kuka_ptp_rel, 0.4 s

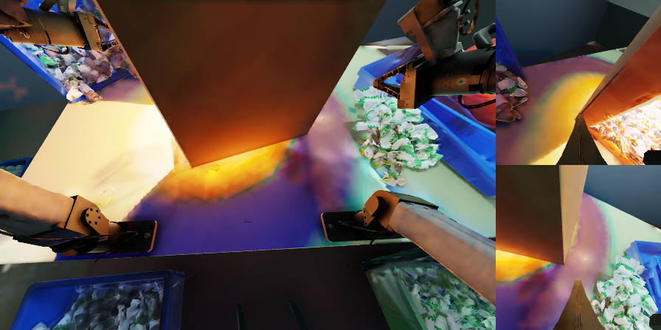R joints -14 49 51 -49 -27 -35, 255 -297 235, 71 28 -65, 47 -88 13, 0. L joints 15 101 75 -16 51 19, 471 298 216, 65 -64 -41, -59 -77 25, 0. Camera -34 -5 452, 45 -4 -89, -5 -100 2

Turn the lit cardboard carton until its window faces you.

R: PTP_REL {A1 1.28, A2 -3.22, A3 -8.66, A4 9.19, A5 -5.62, A6 -3.04}
L: PTP_REL {A1 -1.93, A2 14.07, A3 14.79, A4 -6.66, A5 7.66, A6 5.36}
